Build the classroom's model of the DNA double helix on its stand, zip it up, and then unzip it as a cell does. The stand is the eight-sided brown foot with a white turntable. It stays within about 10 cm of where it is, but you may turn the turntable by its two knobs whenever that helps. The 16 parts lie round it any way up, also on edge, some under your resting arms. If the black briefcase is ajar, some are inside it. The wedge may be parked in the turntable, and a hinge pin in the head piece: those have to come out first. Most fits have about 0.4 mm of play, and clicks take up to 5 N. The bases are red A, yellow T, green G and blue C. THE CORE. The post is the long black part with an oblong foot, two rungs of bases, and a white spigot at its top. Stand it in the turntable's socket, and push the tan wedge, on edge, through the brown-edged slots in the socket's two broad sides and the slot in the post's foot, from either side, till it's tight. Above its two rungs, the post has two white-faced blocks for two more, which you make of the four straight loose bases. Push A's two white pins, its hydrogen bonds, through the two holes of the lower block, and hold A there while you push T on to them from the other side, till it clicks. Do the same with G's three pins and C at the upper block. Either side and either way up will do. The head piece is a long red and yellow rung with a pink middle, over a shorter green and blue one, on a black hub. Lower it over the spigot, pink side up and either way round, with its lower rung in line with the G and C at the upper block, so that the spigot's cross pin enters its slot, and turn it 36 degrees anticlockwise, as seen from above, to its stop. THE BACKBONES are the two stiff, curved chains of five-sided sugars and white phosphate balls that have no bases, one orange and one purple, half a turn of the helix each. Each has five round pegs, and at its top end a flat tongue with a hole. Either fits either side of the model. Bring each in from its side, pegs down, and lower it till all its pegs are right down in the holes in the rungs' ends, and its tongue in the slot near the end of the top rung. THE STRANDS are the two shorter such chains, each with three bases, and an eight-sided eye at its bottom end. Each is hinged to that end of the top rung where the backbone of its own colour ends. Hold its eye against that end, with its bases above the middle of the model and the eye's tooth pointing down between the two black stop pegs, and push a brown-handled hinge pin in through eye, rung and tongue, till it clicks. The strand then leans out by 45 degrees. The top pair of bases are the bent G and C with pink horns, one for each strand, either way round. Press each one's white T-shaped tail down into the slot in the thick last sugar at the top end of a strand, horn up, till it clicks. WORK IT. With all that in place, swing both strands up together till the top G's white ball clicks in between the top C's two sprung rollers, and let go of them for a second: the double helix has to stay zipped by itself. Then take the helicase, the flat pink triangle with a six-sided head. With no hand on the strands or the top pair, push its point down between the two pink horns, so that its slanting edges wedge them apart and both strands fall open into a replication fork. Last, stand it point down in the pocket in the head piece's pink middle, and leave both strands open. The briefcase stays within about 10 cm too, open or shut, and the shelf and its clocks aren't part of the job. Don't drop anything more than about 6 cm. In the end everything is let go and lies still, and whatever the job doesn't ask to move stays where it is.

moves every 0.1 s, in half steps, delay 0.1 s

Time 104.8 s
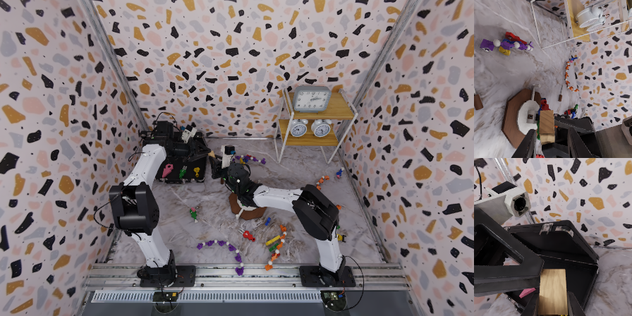C551 R477662387441505581576537553021 L474659388584545530551416481030

L507512509499498506500
L507514507
L501514508499496504500
L497512510499496504500
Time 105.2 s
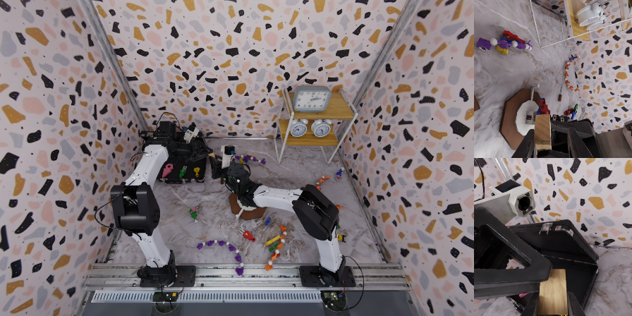C551 R477662387441505581576536553021 L476659388584545529551416481030

L495510509499496504500
L495508509501496504500
L495508509501496504500
L495508507501496504500
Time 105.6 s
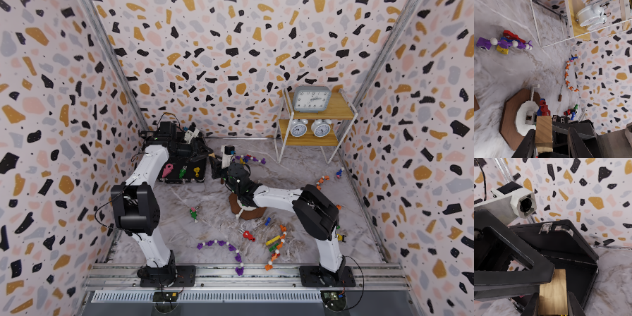C551 R477662387441505581576536553021 L476660388584545529551416481030

L495508505
L495506503
L498504502
hold
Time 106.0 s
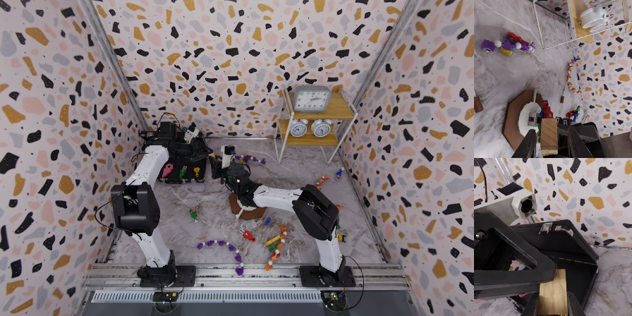C551 R477662387441505581576536553021 L475661389583546531553417481030

hold
hold
hold
hold
L500498500500500500470
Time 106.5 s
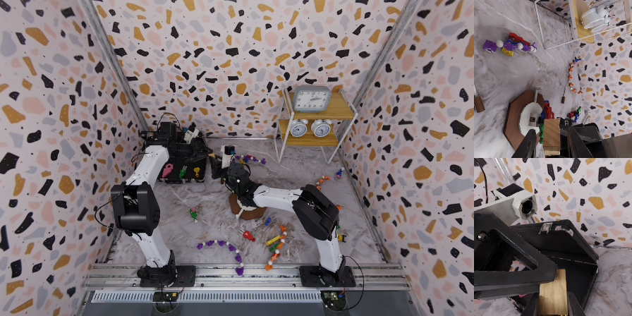C551 R477662387441505581576536553021 L475661389583546531553417482030

L500498500500500500470
L500498500500502500489
L500498500500502500489
L500498500500502500489
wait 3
